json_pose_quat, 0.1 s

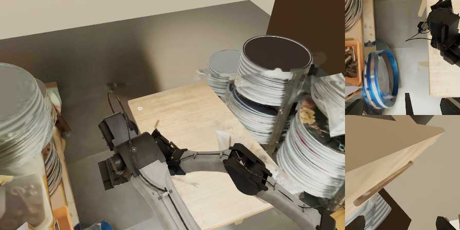R 561 92 51, 90 -32 -30, 44 60 67, 84. L 279 278 302, 48 0 -88, 1 -100 0, 92. Camera -154 320 933, 66 -25 -71, -35 -94 1
{"right": {"position": [0.561, 0.092, 0.051], "rotation": [0.576, 0.430, 0.684, 0.127], "gripper": 0.084}, "left": {"position": [0.279, 0.278, 0.302], "rotation": [0.001, 0.969, 0.006, 0.246], "gripper": 0.092}}

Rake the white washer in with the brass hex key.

{"right": {"position": [0.557, 0.089, 0.102], "rotation": [0.558, 0.465, 0.669, 0.158]}}
